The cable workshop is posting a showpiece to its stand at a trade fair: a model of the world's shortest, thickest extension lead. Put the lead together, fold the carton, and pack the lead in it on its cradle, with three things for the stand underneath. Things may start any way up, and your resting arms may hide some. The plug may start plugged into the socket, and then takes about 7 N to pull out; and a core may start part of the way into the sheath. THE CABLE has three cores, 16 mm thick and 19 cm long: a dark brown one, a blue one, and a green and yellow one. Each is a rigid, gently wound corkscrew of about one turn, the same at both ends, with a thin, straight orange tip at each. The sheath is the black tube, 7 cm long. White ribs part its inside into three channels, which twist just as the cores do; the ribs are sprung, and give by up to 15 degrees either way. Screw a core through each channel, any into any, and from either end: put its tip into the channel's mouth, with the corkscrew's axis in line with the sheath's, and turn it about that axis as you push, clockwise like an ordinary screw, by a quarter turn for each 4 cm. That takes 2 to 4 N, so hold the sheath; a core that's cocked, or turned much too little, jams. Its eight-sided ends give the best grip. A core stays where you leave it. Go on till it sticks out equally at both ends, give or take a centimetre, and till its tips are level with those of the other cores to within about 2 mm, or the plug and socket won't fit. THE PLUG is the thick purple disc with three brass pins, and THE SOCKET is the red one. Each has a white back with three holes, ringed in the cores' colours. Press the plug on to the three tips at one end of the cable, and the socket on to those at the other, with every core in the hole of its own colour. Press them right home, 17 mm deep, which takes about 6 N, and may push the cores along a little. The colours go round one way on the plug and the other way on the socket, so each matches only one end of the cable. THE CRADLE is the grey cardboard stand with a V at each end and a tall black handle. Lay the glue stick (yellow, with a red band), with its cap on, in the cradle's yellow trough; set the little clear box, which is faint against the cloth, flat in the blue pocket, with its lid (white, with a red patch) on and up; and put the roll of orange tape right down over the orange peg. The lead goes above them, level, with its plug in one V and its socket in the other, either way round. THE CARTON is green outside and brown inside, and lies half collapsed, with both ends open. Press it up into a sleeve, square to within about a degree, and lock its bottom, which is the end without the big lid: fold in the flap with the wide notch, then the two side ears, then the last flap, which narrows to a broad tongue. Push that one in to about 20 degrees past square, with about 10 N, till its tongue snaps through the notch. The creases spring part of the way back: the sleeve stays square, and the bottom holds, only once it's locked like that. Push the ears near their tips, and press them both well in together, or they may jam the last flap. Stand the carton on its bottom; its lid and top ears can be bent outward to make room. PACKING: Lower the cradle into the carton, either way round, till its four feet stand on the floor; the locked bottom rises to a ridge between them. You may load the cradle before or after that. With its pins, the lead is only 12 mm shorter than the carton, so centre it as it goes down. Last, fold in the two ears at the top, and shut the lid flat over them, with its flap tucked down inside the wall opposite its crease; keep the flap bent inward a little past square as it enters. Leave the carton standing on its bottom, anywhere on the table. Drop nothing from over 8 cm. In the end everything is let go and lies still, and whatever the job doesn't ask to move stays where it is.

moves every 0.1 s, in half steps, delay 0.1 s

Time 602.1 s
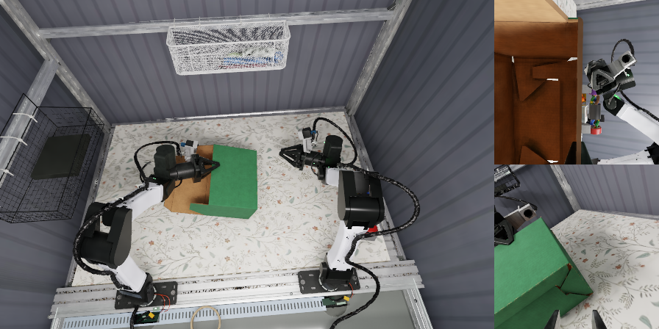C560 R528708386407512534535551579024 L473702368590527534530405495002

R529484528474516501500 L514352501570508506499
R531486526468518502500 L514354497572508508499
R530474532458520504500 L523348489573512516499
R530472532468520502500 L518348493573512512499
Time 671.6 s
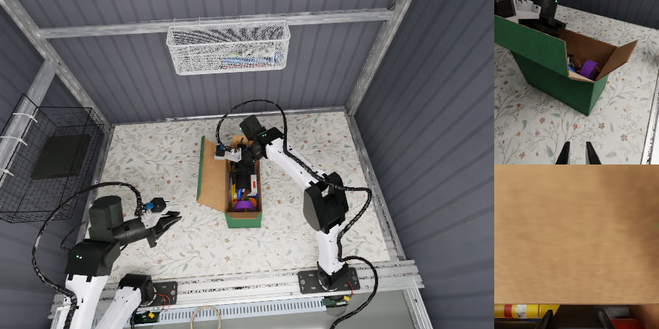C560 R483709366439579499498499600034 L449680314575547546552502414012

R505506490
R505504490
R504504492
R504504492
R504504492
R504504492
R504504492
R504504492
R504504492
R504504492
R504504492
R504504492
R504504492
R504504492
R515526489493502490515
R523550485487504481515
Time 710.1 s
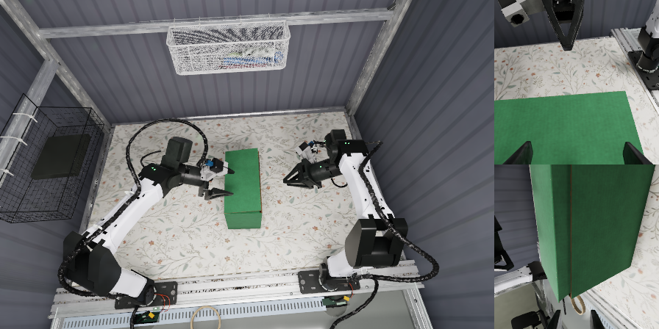C560 R527688342419559499559581504022 L488683340590543500496507400070

R498502494 L563538515486488541500
R498502494 L568544510488490535500
R498502494 L550558509489488527500
R498502494 L539564514489488519500
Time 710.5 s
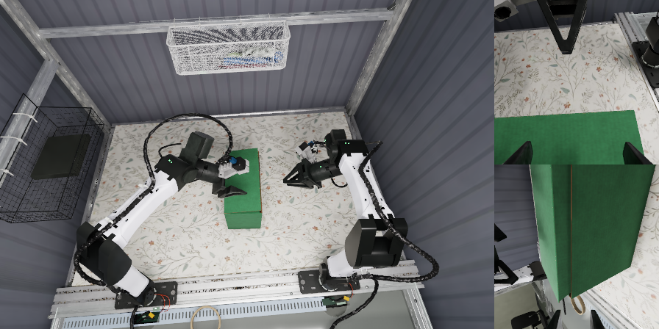C560 R527688342419559499559581504022 L499684340583556498496504400070

R498502494 L527556515491488514500
R498502494 L523544517495490510500
R500502496 L517548517498492508500
L513558515495492510500
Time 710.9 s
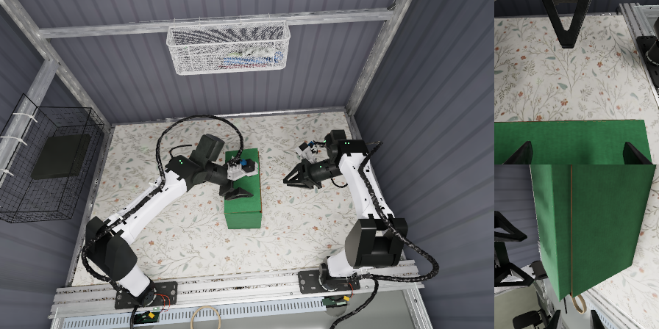C560 R527688342419559498559581503022 L501688341581559500499501400070

L505576510491492514500
L498590506487492519500
L494598504485492521500
L492600502485492523500
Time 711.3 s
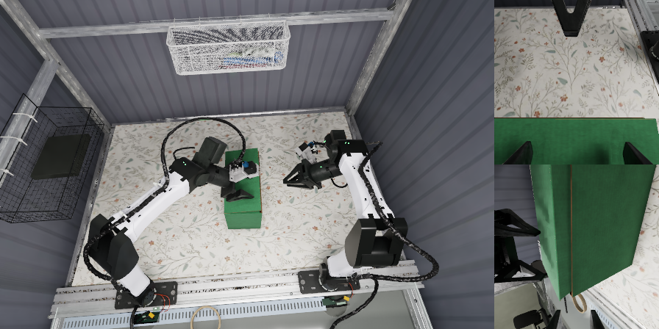C560 R527688342419559498559581503022 L501695341578562499500498400070

L488598495485492523500
L482608493483492527500
L477620489480490531500
L471626484476490535500
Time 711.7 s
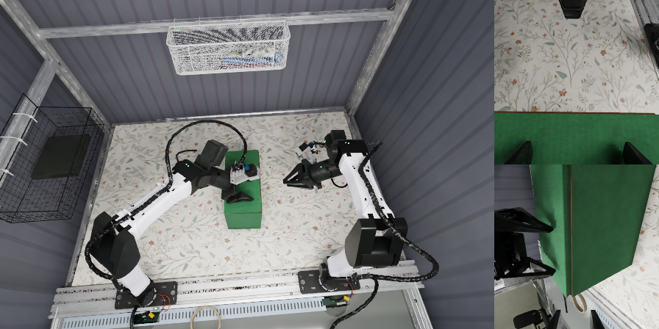C560 R527688342419559498559581503022 L501698341577563499501498400070

L471616484476490533500
L471616482474490533500
L469616482474490535500
L469616482474490535500
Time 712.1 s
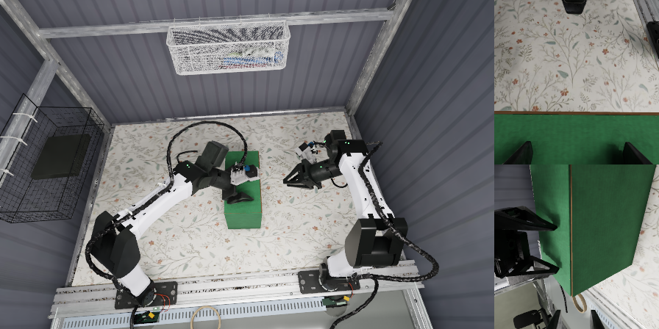C560 R527688342419559498559581503022 L501699341578563500501499400070

L481588489481492525500
L494560496487494513500
L494560496487494513500
L502538500494496506500
L510514505498498500500
L508502504498498498500
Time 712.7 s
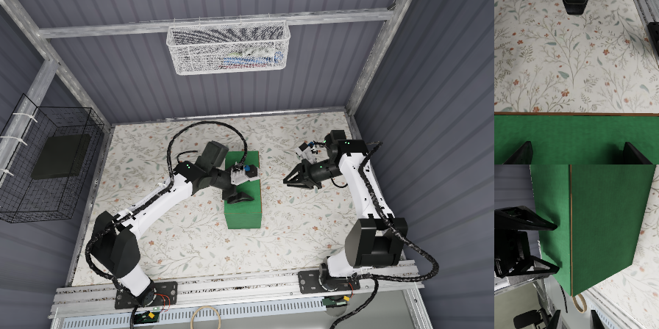C560 R527688342419559498559581503022 L502699342578563500501500400070

L506490502
L494466502500500498500
L486444501502500496500
L460438500
L434444497
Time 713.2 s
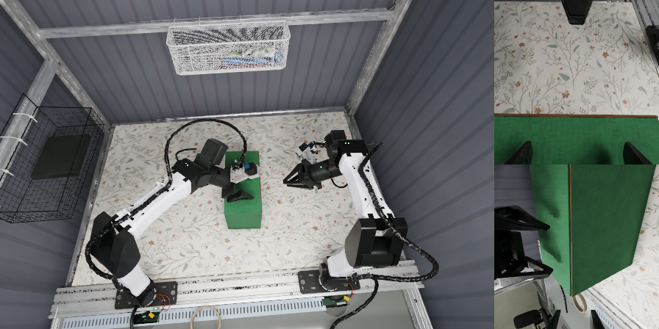C560 R527688341419559498559581502022 L500694342579562501501500400070

L424454492
L423458488
L427462484498506500500
L431466482498506500500
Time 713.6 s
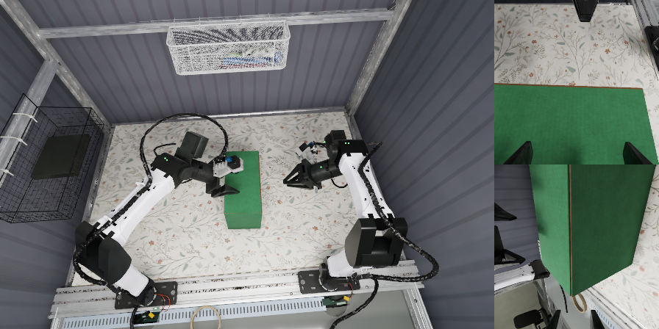C560 R527688341419559498559581502022 L487687343579561503504501400070

L453476484498506500500
L461480480498508498500
L467482482498508498500
L465480486498506498500
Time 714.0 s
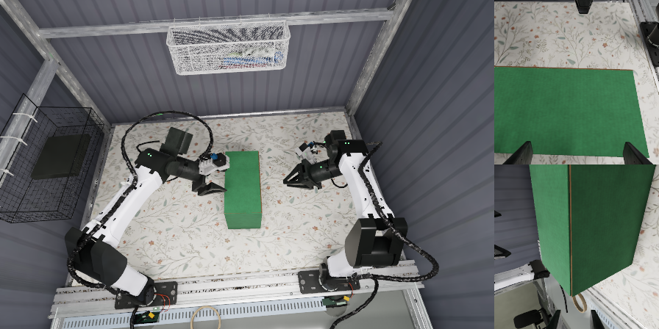C560 R527688341419559498559581502022 L479684343579562502503500400070

L469478486
L477480485
L485484485
L487486487
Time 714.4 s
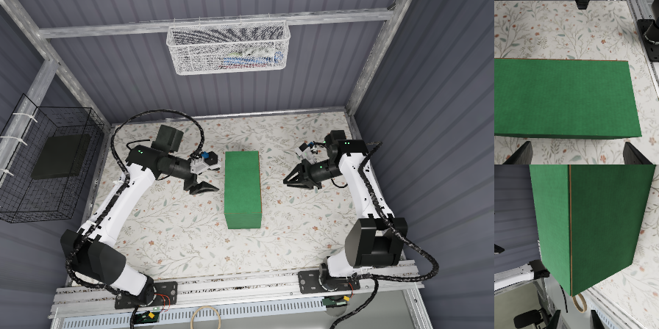C560 R527688341419559498559581502022 L474682343579562502502501400070

L485486489
L484486491
L484484491
L491488489
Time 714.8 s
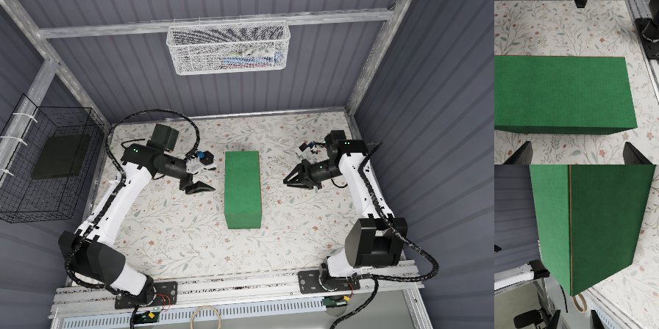C560 R527688341419559498559581502022 L471681343579562502502501400070

L497490490
L501494490
L500494492
L500494492
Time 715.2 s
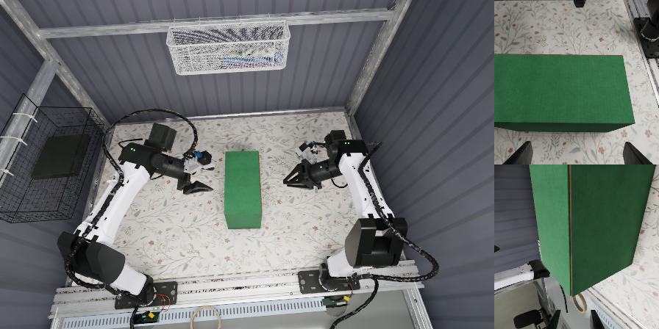C560 R527688341419559498559581502022 L471681342579562501501501400070

L500492494
L500492494
L502492494
L502494494
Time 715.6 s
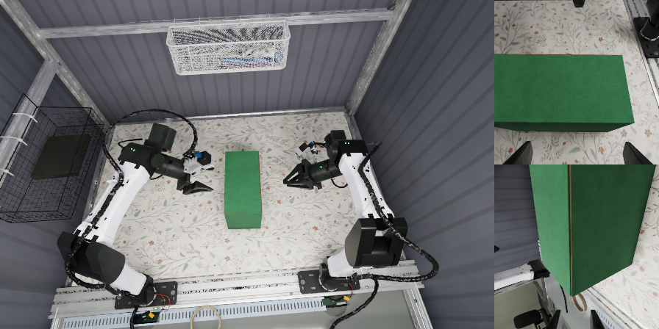C560 R527688341419559498559581502022 L470680342579562501501501400070

L502494494
L502494494
L502494494
L502494494
L502494494
L502494494
L500494496
L500496496
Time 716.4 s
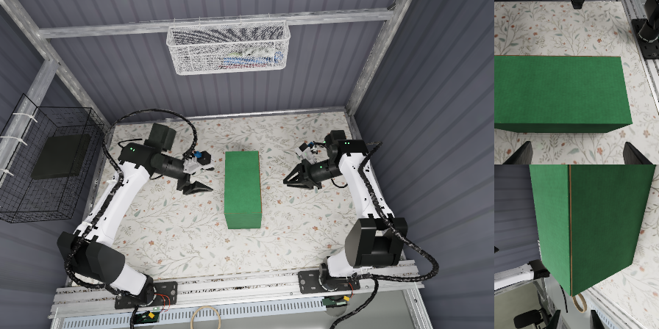C560 R527688341419559498559581502022 L471680341579561500501500400070

hold
hold
hold
hold
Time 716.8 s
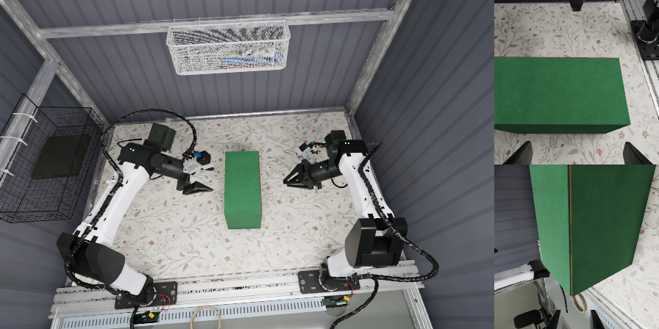C560 R527688341419559498559581502022 L471679341579561500500500400070

hold
hold
hold
